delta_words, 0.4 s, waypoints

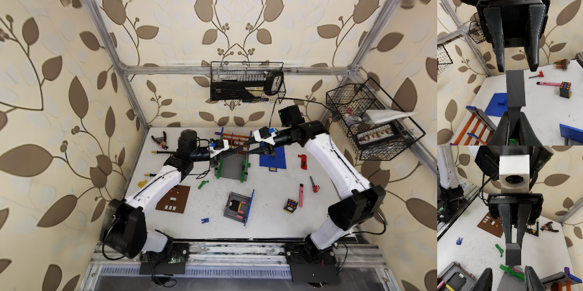R 108 538 424, -93 36 -6, -18 -29 94, 31. L 50 575 434, 97 14 18, 13 34 -93, 9. Camera 889, -1 78 63, 100 1 0

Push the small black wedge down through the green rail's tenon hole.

R left 19 down 4 away 2 tipleft 1 open 1 L tipaway 0 close 9
